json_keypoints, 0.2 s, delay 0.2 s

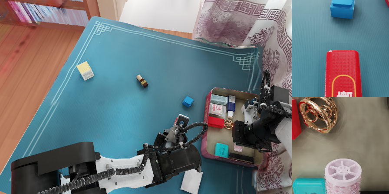R 319 -234 58, 2 0 -100, 9 -100 0, 24. L 288 -27 34, 78 -8 -62, -12 -99 -2, 28. Camera 94 18 699, 40 13 -91, 30 -95 0
{"right": {"points": [317.5, -234.4, 178.0, 317.5, -212.1, 58.1, 321.4, -255.5, 58.0]}, "left": {"points": [194.6, -17.6, 109.3, 285.0, -51.1, 33.9, 290.8, -3.7, 35.0]}}

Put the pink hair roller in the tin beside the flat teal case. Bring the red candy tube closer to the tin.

{"right": {"points": [320.4, -234.0, 167.0, 319.0, -215.6, 47.1, 322.5, -251.7, 47.0]}, "left": {"points": [196.2, -19.9, 109.7, 288.2, -50.9, 36.6, 292.8, -13.3, 36.3]}}
